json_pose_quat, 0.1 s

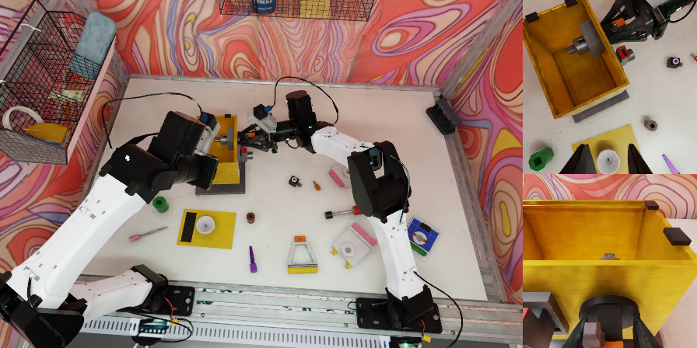R 439 108 103, -8 96 -26, 100 9 0, 34. L 268 172 232, 54 -20 -82, -34 -94 1, 34. Camera -87 24 853, 48 3 -88, 6 -100 0
{"right": {"position": [0.439, 0.108, 0.103], "rotation": [0.450, -0.536, -0.584, -0.411], "gripper": 0.034}, "left": {"position": [0.268, 0.172, 0.232], "rotation": [0.057, 0.940, -0.162, 0.296], "gripper": 0.034}}

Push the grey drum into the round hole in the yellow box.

{"right": {"position": [0.439, 0.088, 0.106], "rotation": [0.449, -0.537, -0.583, -0.411]}, "left": {"position": [0.256, 0.150, 0.209], "rotation": [0.080, 0.956, -0.136, 0.247], "gripper": 0.045}}
